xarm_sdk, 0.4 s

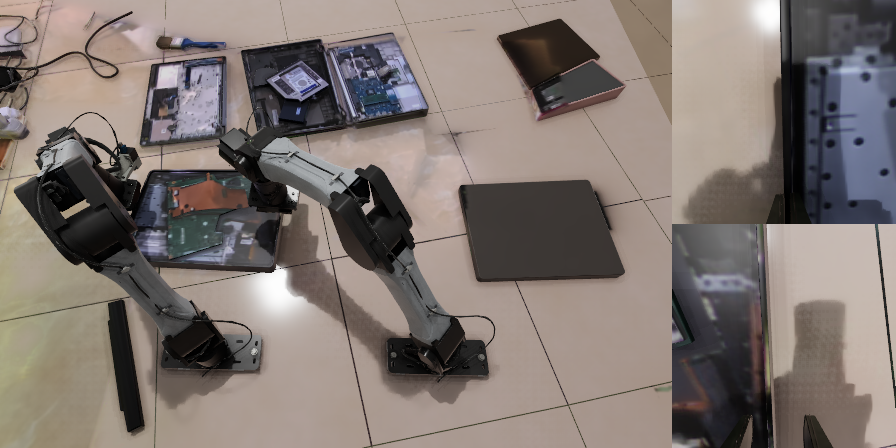R 307 107 73, 15 -2 -99, -8 -100 1, 29. L 325 468 44, 17 -2 -99, -10 -100 0, 5. Camera -146 -41 847, 47 2 -88, 2 -100 -1
right.set_servo_cartesian([307.0, 106.6, 72.7, 179.4, -8.4, -4.7])
right.set_gripper_position(272)
left.set_servo_cartesian([325.4, 467.9, 43.7, 179.8, -9.8, -5.6])
left.set_gripper_position(42)

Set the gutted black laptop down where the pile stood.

right.set_servo_cartesian([307.1, 109.1, 64.4, 179.0, -8.8, -4.3])
right.set_gripper_position(276)
left.set_servo_cartesian([323.7, 466.8, 40.8, 179.2, -8.6, -5.4])
left.set_gripper_position(0)
